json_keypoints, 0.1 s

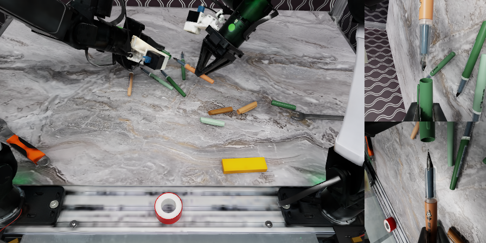R 282 -62 92, -29 60 -75, 56 -52 -64, 10. L 359 43 89, 42 -74 -53, -44 34 -83, 15. Camera -195 -3 489, 64 -3 -77, -1 -100 3
{"right": {"points": [316.7, -133.9, 181.6, 273.8, -53.9, 101.7, 290.6, -69.6, 82.6]}, "left": {"points": [309.2, 131.6, 152.5, 351.7, 48.9, 74.6, 367.2, 37.0, 103.6]}}

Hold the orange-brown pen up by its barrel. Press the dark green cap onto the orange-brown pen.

{"right": {"points": [316.7, -133.9, 181.6, 276.5, -56.5, 98.5, 287.8, -67.0, 85.7]}, "left": {"points": [308.9, 131.5, 154.8, 355.3, 45.9, 84.0, 364.0, 39.2, 100.7]}}
